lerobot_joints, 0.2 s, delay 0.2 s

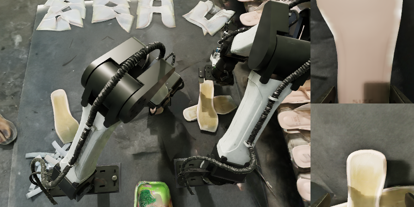R joints -17 136 71 -27 -1 -9, 349 -292 63, -1 2 -100, -14 -99 -1, 94. L joints -44 137 58 3 -14 -42, 298 -47 34, 34 0 -94, -1 -100 -1, 68. Camera 46 -8 749, 30 -5 -95, -6 -100 3
{"right_j1.pos": -17.3, "right_j2.pos": 135.6, "right_j3.pos": 71.2, "right_j4.pos": -26.8, "right_j5.pos": -0.8, "right_j6.pos": -9.0, "right_grip.pos": 100, "left_j1.pos": -43.9, "left_j2.pos": 136.6, "left_j3.pos": 57.7, "left_j4.pos": 3.3, "left_j5.pos": -13.9, "left_j6.pos": -41.6, "left_grip.pos": 73}

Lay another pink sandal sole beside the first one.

{"right_j1.pos": -17.4, "right_j2.pos": 136.5, "right_j3.pos": 70.7, "right_j4.pos": -25.6, "right_j5.pos": -0.4, "right_j6.pos": -9.0, "right_grip.pos": 100, "left_j1.pos": -44.0, "left_j2.pos": 137.6, "left_j3.pos": 57.5, "left_j4.pos": 4.8, "left_j5.pos": -14.3, "left_j6.pos": -41.5, "left_grip.pos": 58}
